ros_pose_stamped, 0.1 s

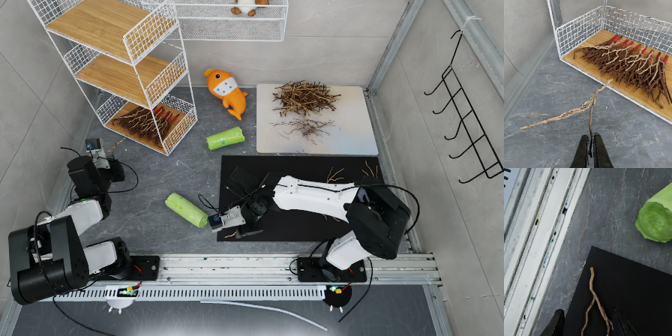R 105 -23 67, -16 40 -90, 94 34 -2, 39. L 318 383 107, 89 15 -43, 16 -99 0, 4. Camera -173 -47 891, 51 -2 -86, 0 -100 3
right_pose: {position: {x: 0.1047, y: -0.0225, z: 0.0671}, orientation: {x: -0.561, y: -0.799, z: -0.119, w: 0.184}}
right_gripper: {position: 0.0385}
left_pose: {position: {x: 0.3178, y: 0.3830, z: 0.1066}, orientation: {x: -0.842, y: -0.070, z: -0.534, w: 0.042}}
left_gripper: {position: 0.0042}

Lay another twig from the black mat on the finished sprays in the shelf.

right_pose: {position: {x: 0.1028, y: -0.0078, z: 0.0381}, orientation: {x: -0.611, y: -0.788, z: -0.043, w: 0.065}}
right_gripper: {position: 0.0380}
left_pose: {position: {x: 0.3454, y: 0.3803, z: 0.1032}, orientation: {x: -0.841, y: -0.061, z: -0.535, w: 0.048}}
left_gripper: {position: 0.0000}
